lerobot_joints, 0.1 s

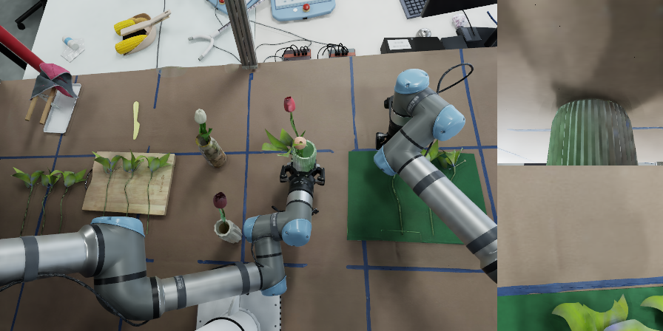R joints 60 -66 77 -97 130 28, 564 -522 57, -27 -12 -96, -2 -99 13, 75. L joints -13 -170 -25 -139 -41 112, 539 -216 65, 86 -9 -50, 10 100 -1, 72. Camera 166 -193 1093, 33 15 -93, 3 -99 -15
{"right_j1.pos": 59.7, "right_j2.pos": -65.7, "right_j3.pos": 77.4, "right_j4.pos": -96.6, "right_j5.pos": 129.7, "right_j6.pos": 27.9, "right_grip.pos": 86, "left_j1.pos": -13.4, "left_j2.pos": -170.0, "left_j3.pos": -25.4, "left_j4.pos": -139.1, "left_j5.pos": -41.4, "left_j6.pos": 112.0, "left_grip.pos": 82}

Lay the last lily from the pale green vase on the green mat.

{"right_j1.pos": 60.7, "right_j2.pos": -68.4, "right_j3.pos": 89.5, "right_j4.pos": -100.5, "right_j5.pos": 127.4, "right_j6.pos": 28.5, "right_grip.pos": 84, "left_j1.pos": -13.4, "left_j2.pos": -170.0, "left_j3.pos": -25.4, "left_j4.pos": -139.1, "left_j5.pos": -41.4, "left_j6.pos": 112.0, "left_grip.pos": 36}
